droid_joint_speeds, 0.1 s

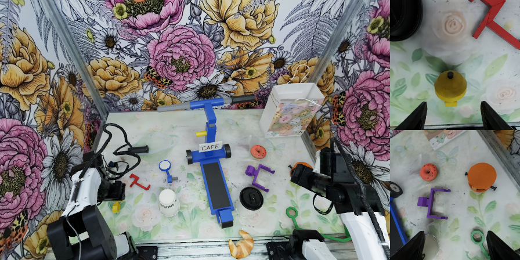R joints -3 43 55 -65 4 23, 201 -328 210, 59 -10 -80, -41 -89 -19, 77. L joints 24 77 51 -62 2 23, 200 385 74, 5 -3 -100, 0 -100 3, 68. Camera -109 72 860, 64 -2 -77, -3 -100 0

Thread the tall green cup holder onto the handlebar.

[-0.35, -0.23, -0.21, -0.14, 0.01, 0.37, 0.26, 0.00, -0.01, 0.01, -0.01, 0.00, 0.01, 0.27]
